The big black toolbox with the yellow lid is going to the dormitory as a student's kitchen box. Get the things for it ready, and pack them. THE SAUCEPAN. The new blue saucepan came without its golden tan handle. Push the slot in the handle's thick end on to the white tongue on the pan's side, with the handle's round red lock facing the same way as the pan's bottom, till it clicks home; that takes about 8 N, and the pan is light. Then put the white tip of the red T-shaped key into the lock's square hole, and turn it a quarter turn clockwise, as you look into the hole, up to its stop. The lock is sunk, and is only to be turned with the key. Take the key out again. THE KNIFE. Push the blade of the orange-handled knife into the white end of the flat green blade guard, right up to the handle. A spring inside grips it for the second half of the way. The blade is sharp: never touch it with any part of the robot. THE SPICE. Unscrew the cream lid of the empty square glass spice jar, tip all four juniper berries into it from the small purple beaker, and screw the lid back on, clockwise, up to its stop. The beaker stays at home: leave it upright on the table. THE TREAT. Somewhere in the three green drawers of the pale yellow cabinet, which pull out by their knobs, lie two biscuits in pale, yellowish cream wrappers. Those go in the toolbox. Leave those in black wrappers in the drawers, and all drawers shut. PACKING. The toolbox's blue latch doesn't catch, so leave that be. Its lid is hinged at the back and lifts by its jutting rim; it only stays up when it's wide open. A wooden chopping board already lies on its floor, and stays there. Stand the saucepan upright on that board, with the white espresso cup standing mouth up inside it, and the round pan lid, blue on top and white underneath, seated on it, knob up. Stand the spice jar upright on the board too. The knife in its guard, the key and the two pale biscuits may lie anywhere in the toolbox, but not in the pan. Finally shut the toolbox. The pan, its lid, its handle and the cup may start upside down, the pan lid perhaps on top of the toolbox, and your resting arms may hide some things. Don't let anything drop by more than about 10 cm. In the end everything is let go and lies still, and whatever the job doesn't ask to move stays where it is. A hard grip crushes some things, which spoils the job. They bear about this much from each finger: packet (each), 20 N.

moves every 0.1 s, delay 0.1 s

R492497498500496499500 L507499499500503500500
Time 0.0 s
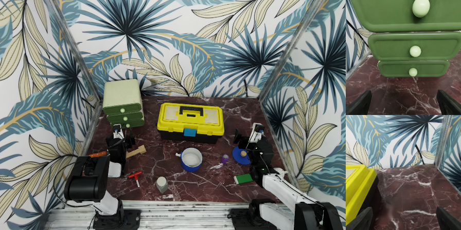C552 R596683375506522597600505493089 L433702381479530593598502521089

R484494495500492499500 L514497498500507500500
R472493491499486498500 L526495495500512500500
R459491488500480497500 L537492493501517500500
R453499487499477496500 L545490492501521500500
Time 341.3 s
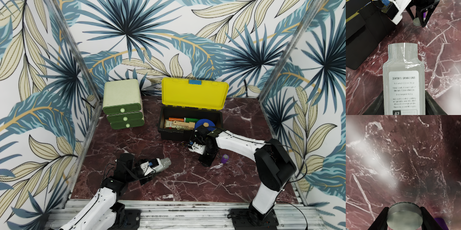C552 R547721346500600498552502585042 L486704333572554545542518411045

R500519504503498500490
R502514502
R502507501
R504504499
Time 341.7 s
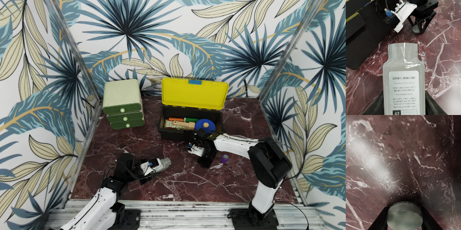C552 R547727347498600500552501585042 L486704333572554545542518411045

R505503498499498498490
R506503496499498497490
R506503495499498497490
R506503495499498497490
R505503496499498497521
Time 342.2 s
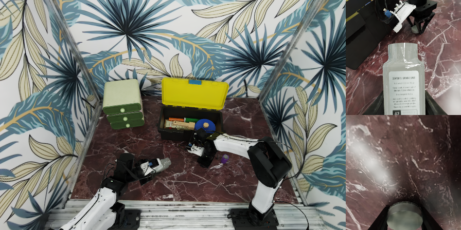C552 R546728348498600501552500586042 L486704333572554545542518411045

R505503496499499497521
R505503496499499497519
R504502496
R503502497
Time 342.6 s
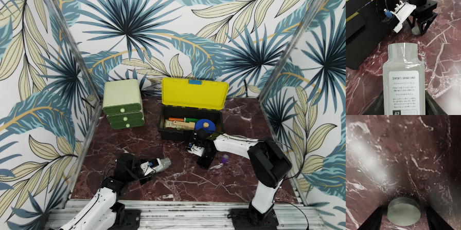C552 R547728348499600501551500586061 L486704333572554545542518411045

R503502496
R503495496
R503489496
R503474497
R502459497
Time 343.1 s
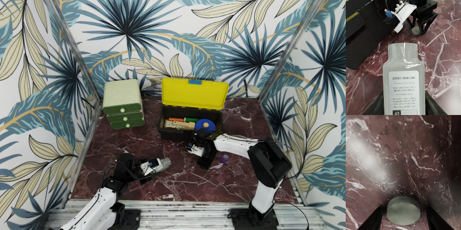C552 R548728348501600500551499586061 L486704333572554545542518411045

R498441501
R496428504503500504500
R502430498504501506495
R509438490504501507495
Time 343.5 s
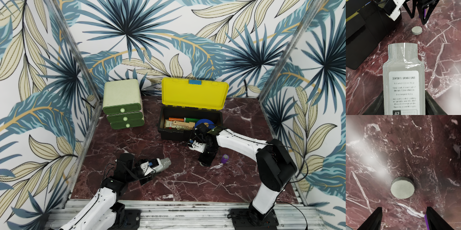C552 R548715348501600501551499586060 L486704333572554545542518411045

R519455480506501511500
R524467478509502515500
R527481476512502520500
R523487482515501523500
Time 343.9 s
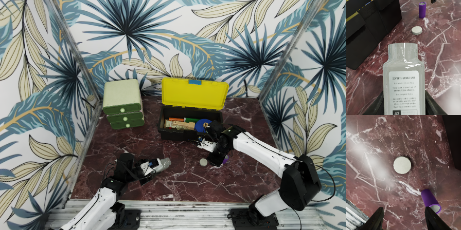C552 R557703342494600507553497585057 L486704333572554545542518411045

R517490491518500526500
R513491497520499527500
R509492501521498528500
R508492503522496527500
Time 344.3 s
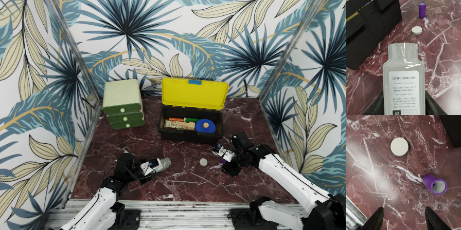C552 R569705335477595520559498581057 L486704333572554545542518411045

R507492506523495527500
R506493508524494527500
R505494510525493527500
R504494512526492526500
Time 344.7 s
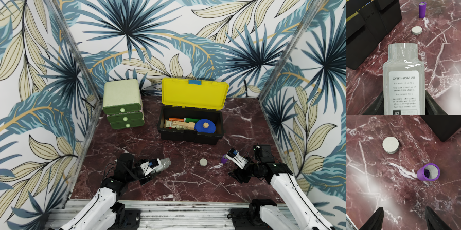C552 R578709333459584535565501576057 L486704333572554545542518411045

R503493515528492525500
R503492518530492524500
R498488517526491518500
R498486519526492514500
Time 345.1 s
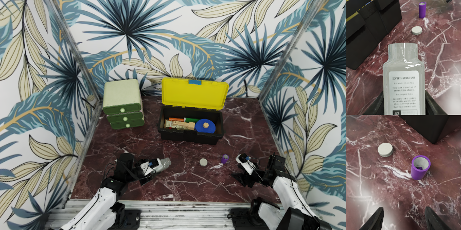C552 R582715334443568546567507574057 L486704333572554545542518411045

R499485521525493511500
R502489519522496511500
R503490517519497510500
R502486515518498507500
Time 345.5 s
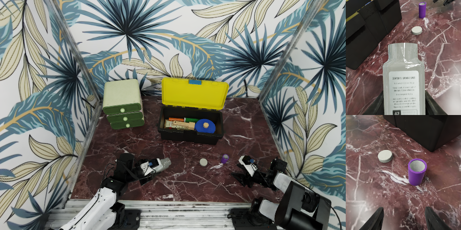C552 R583717336434555552564505576057 L486704333572554545542518411045

R502486515516498506500
R502487514515498506500
R502490513513499507500
R503491513513499507500
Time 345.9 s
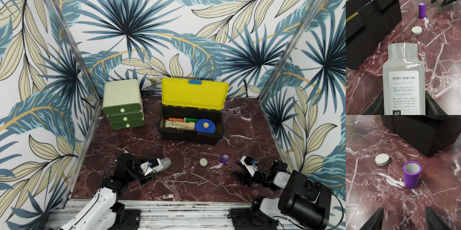C552 R584718338432548555564502577057 L486704333572554545542518411045

R502489512512499506500
R502487511511499505500
R501485509510499504500
R500485507509499504500
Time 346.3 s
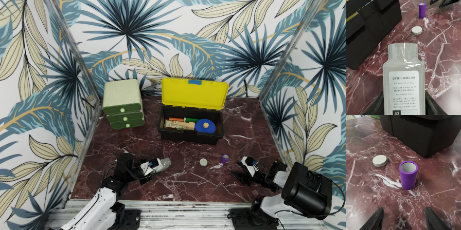C552 R584719340430543557564501577057 L486704333572554545542518411045

R499487506507499504500
R499487505506499504500
R499489504505499503500
R500492503504499502500
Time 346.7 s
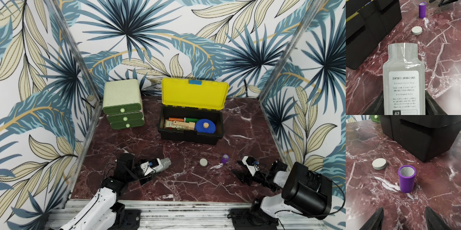C552 R584718341429540559564499577057 L486704333572554545542518411045

R501494503
R502496503
R502497503
R501499502
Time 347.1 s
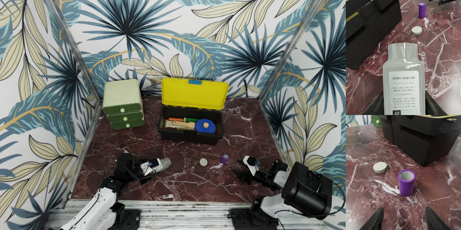C552 R584716341428536559563498578057 L486704333572554545542518411045

hold
hold
hold
R496503504
R491505508
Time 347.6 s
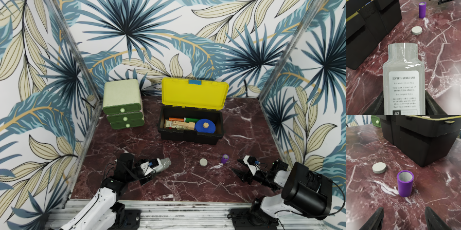C552 R585715342428536560563497578057 L486704333572554545542518411045

R484509514
R481512519
R482513525499504499500
R486512530500506499500
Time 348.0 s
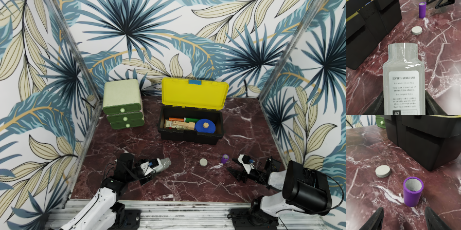C552 R577718344425536555559500581057 L486704333572554545542518411045

R490507530502507498500
R494503529504508497500
R498499523505507497500
R500500517504507497500
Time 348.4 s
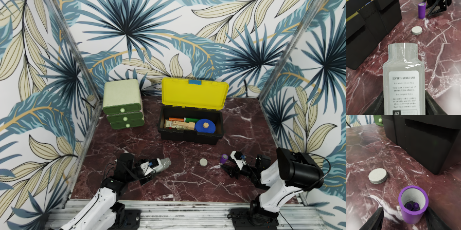C552 R572722350425537555559502580057 L486704333572554545542518411045

R502500512503506497500
R503501508502505498500
R503502505501504498500
R502503503500503498500
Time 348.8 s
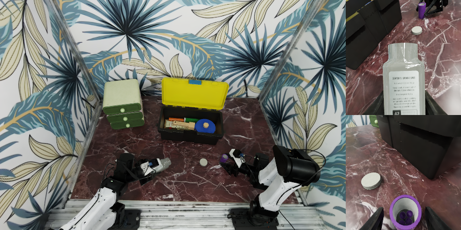C552 R571721353426535558562499579057 L486704333572554545542518411045

R502503502500503498500
R502503502500503498500
R502503501500502498460
R501503500500502499460
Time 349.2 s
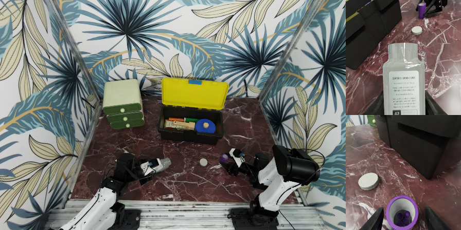C552 R572721353428536559563498578047 L486704333572554545542518411045

R500502499500501500463
R500502499499500500470
R500502499499500500469
R500502499498500500469
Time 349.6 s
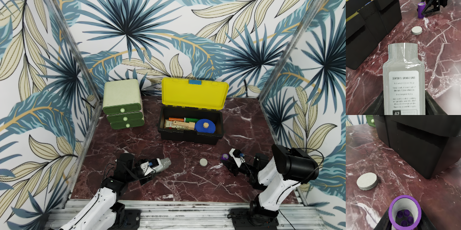C552 R572721354428535560564497577031 L486704333572554545542518411045

R500498499
R500493499
R500485498
R500478499
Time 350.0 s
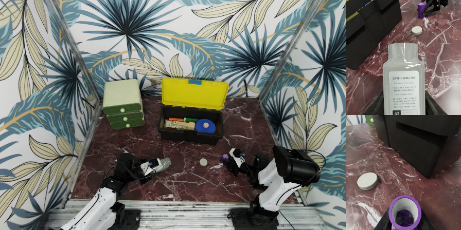C552 R572721353429537560564499577031 L486704333572554545542518411045

R499478499
R499482498
R499490499
R500494500
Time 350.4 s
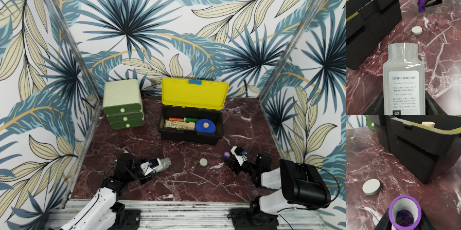C552 R572714353429537561565498576031 L486704333572554545542518411045

R500496502
R500494504
R501492505504499499490
R501491506505499499490
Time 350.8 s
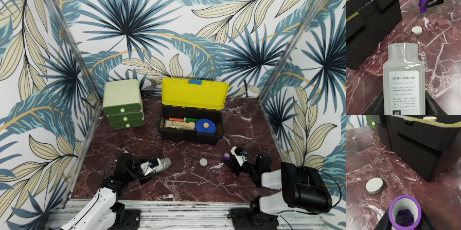C552 R572715352429539559565502576031 L486704333572554545542518411045

R501492505505499499490
R500494503504499500490
R500496502
R500496501
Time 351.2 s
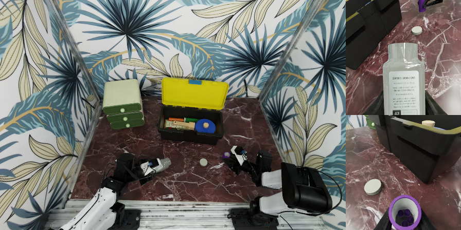C552 R572714353429538560564500577031 L486704333572554545542518411045

R499497501
R499497500
R499498500
hold
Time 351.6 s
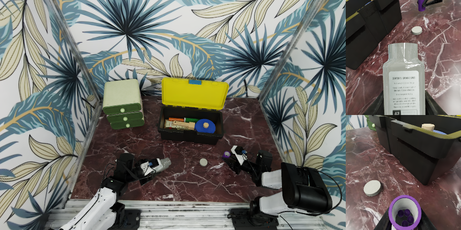C552 R572713353429537560564498577031 L486704333572554545542518411045

hold
hold
hold
hold
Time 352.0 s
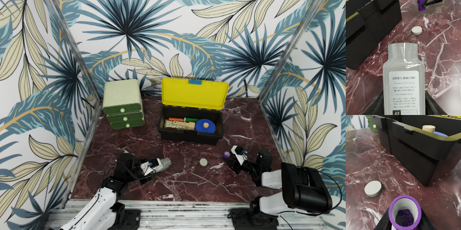C552 R572713353428536560563498577031 L486704333572554545542518411045

R499494504501498497490 L504495499498501497490
R497488507503496495490 L509490497496502493490
R494477511506493490490 L518481495493504487490
R489473510507490487490 L525472492491507482490
R484472506506488484490 L531465491490508477490
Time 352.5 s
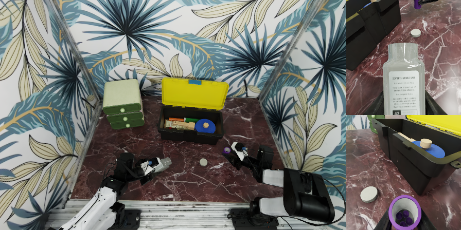C552 R571705357427534559559487580031 L488703333574552542542512410045

R482474502505489482490 L535460490490510474490
R480476497504489480490 L536457489489510473490
R479477494504489479490 L536455489489510472490
R478477492505490479490 L536452489490510471490
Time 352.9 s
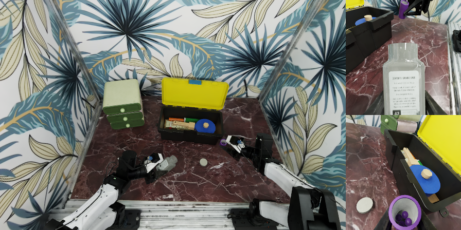C552 R563691360424537554543466584031 L497695331586539532537493407045

R477477490505490478490 L535451489490510471490
R476476488506490478490 L533452489490510471490
R476474487507491478490 L532453488490510472490
R477477486507492479490 L527458488491508474490
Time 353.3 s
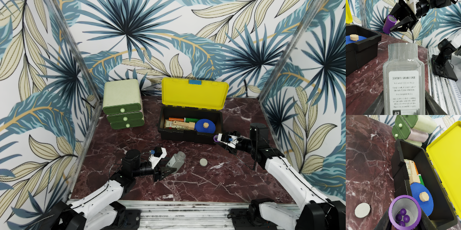C552 R553678359424544547522449583031 L507684329596518521525474407045

R479481485506493480490 L523460488492507476490
R485486487505496482490 L517464489494505478490
R485486487505497482490 L512469491496504482490
R484485487506497482490 L509472493497502484490
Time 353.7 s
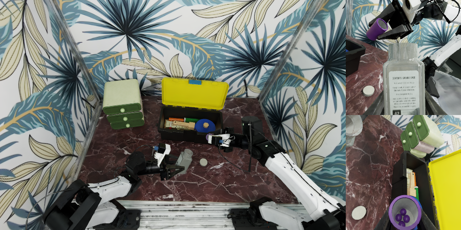C552 R543668354425551543503438579031 L515676327599501512511460409045

R483483487506496483490 L507475494498501486490
R484486488506497484490 L504481496499500490490
R486492489504498485490 L501486499500499493490
R489496490503499486490 L500489500501498495490
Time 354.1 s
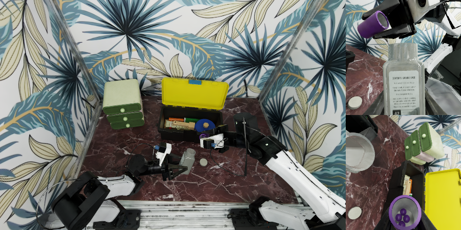C552 R534658348427555541489431572031 L518672325599491508504457410045

R493497493503501487490 L500492501501498496490
R497500497502502489490 L500495501500498497490
R498501498502502491490 L500496501500498497490
R499502498502502492490 L501497501
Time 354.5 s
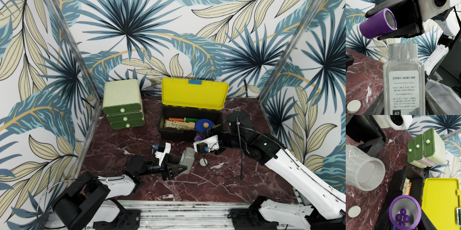C552 R529655345430559540480430568031 L518670325599488509503457410045

R498501498502502493490
R498499498502502494490
R499499500502502494490
R499499500501502494490
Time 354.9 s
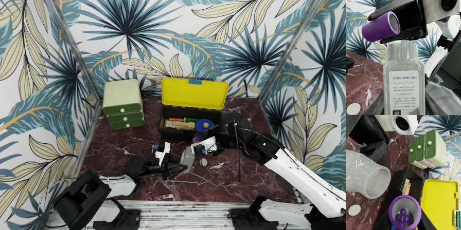C552 R527654343432561541476429567031 L518669325599486510503458409045

R498499499501502494490 L500503499
R500501500501502495490 L500503499
R502503501501502496490 L500502499
R504504503500503496490 L499502499
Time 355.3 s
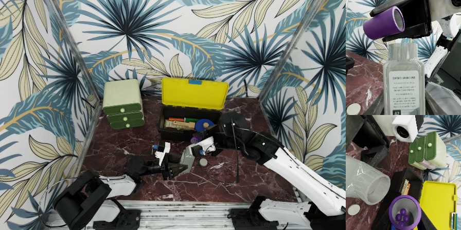C552 R526653342433562541474429565031 L518669326599486510503458409045

R504504503500503496490 L499502499
R503503503500503497490 L499502499
R503503503501502497490
R502502502
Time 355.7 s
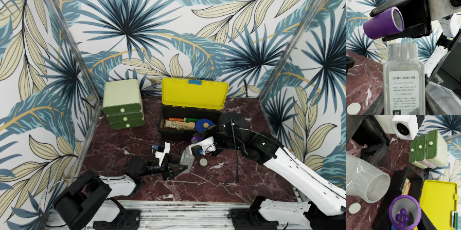C552 R526653342434563541474429566031 L518669325599487510504457410045

R501501501
hold
hold
hold
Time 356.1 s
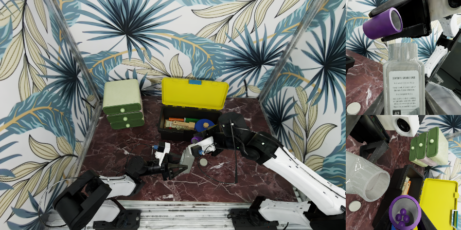C552 R527654343436564542473430566031 L518669325599487510504457410045

hold
R499500500501499499490
R499500500503499498490
R498501500506498496490
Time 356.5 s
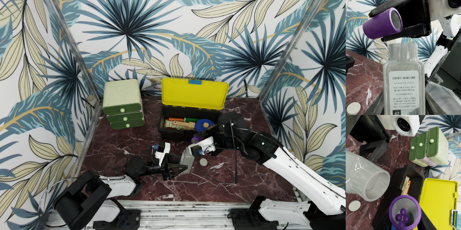C552 R526654343436564543472429565031 L518669325599487510504457410045

R497501500509497494490
R497501501511497493490
R498501503512497492490
R499501504513498492490
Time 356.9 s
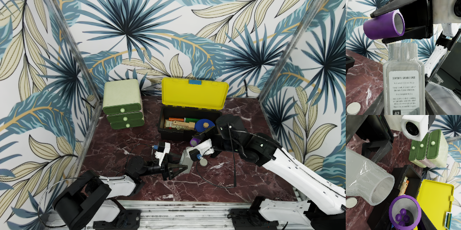C552 R525654342438565545466426558031 L518669325599487510504457410045

R499500504514499492490
R499500504515500493490
R500501504515501493490
R502502504514502493490
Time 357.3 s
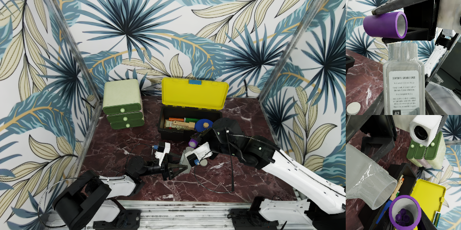C552 R524654341441563550457423548031 L518669325599487510504457410045

R504499504514503494490
R505496504513503496490
R505496505512503496490
R505496505510502497490
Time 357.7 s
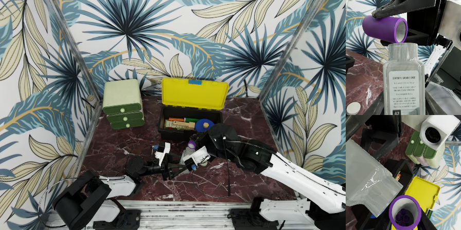C552 R524654341446561557452421539031 L518669325599487510504457410045

R504497504509502498490
R504499503506502499490
R503500502504502500490
R503499502504501500490
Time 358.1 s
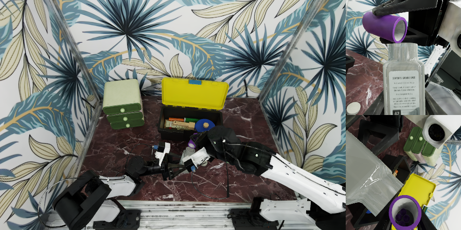C552 R524654342448559562449421534031 L518669325599487510504457410045

R503498501506501500490
R502498500508501498490
R501496500509501497490
R500495501511501495490
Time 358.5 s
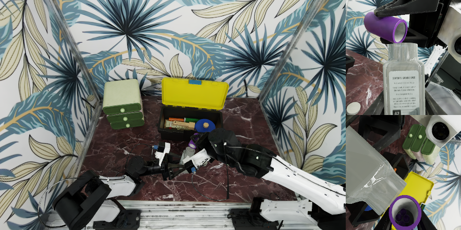C552 R524653341449557565448420529031 L518669325599487510504457410045

R501496502512501495490
R501496502512501494490
R502495502512502494490
R502494502513502494490
